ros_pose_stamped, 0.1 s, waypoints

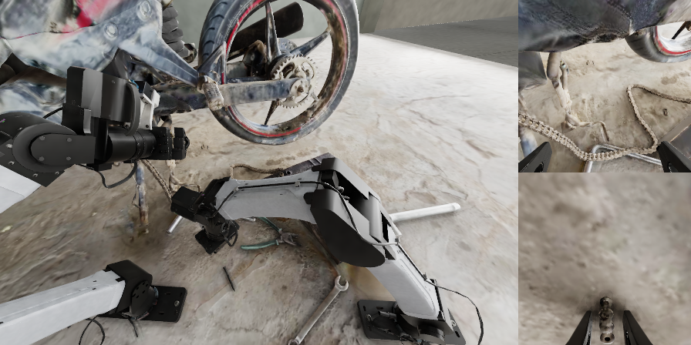R 158 153 14, 11 16 -98, 78 -63 -1, 29. L 275 257 293, 83 1 -56, 0 -100 -2, 95. Camera -86 1 554, 71 7 -70, 6 -100 -3
right_pose: {position: {x: 0.1583, y: 0.1531, z: 0.0143}, orientation: {x: -0.899, y: -0.427, z: -0.083, w: 0.047}}
right_gripper: {position: 0.0290}
left_pose: {position: {x: 0.2747, y: 0.2567, z: 0.2926}, orientation: {x: -0.884, y: 0.003, z: -0.467, w: 0.009}}
left_gripper: {position: 0.0945}

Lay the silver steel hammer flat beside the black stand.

right_pose: {position: {x: 0.1751, y: 0.0670, z: 0.0848}, orientation: {x: -0.901, y: -0.421, z: -0.095, w: 0.041}}
right_gripper: {position: 0.0337}
left_pose: {position: {x: 0.2748, y: 0.2567, z: 0.2927}, orientation: {x: -0.884, y: 0.003, z: -0.467, w: 0.009}}
left_gripper: {position: 0.0946}
